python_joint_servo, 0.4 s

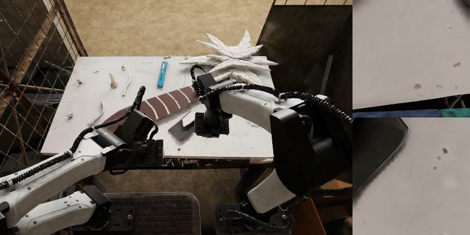R joints 24 89 53 -47 0 28, 251 -106 43, 10 5 -99, -5 -100 -5, 6. L joints -38 58 29 -36 -1 -36, 181 83 45, 35 -25 -91, -6 -97 24, 86. Camera -117 -8 705, 55 1 -84, 0 -100 -1
right.servo_j([0.428, 1.549, 0.923, -0.828, 0.000, 0.482])
right.gripper.move(0.006)
left.servo_j([-0.657, 1.011, 0.509, -0.627, -0.016, -0.635])
left.gripper.move(0.086)

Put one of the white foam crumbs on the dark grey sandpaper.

right.servo_j([0.490, 1.596, 1.004, -0.837, -0.009, 0.814])
right.gripper.move(0.001)
left.servo_j([-0.262, 1.012, 0.676, -0.886, 0.136, 0.025])
left.gripper.move(0.082)
